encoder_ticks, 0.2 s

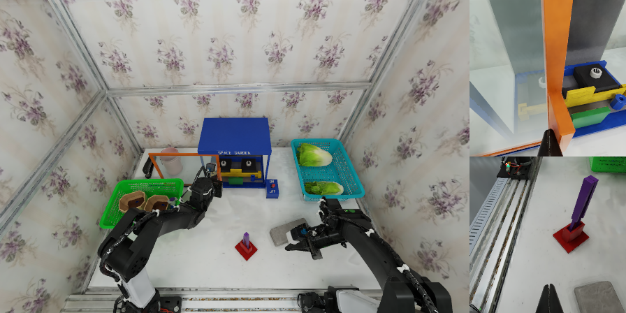R joints 1 73 44 -70 -54 -100, 154 -168 142, -9 82 -57, 99 10 -1, 0. L joints -29 105 50 33 -14 -4, 454 101 133, 92 -22 -34, -24 -97 -2, 0. Camera -60 -4 860, 66 2 -75, 0 -100 -3
2058,2882,2543,1249,1431,911,0,1717,3242,2619,2428,1888,1997,0

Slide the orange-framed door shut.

2058,2882,2543,1249,1431,911,0,1651,3291,2698,2405,1816,1965,0
